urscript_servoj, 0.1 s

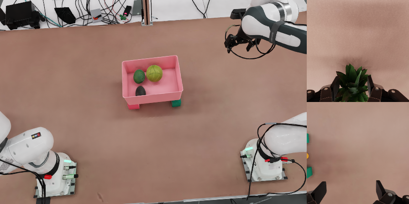R joints 19 -21 -4 -133 0 112 16, 418 -408 328, 0 0 -100, 2 -100 0, 89. L joints 24 23 29 -128 13 130 42, 206 950 53, -44 -3 -90, 5 -100 1, 54. Camera -216 18 1115, 45 -1 -89, -7 -100 -2
servoj([0.3366, -0.3707, -0.0658, -2.3300, -0.0086, 1.9514, 0.2714]) # right
rq_move(0) # right
servoj([0.4273, 0.4046, 0.5084, -2.2319, 0.2271, 2.2758, 0.7252]) # left
rq_move(101) # left

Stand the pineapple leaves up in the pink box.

rq_move(1) # right
servoj([0.4417, 0.4399, 0.4983, -2.2190, 0.2184, 2.3017, 0.7172]) # left
rq_move(217) # left
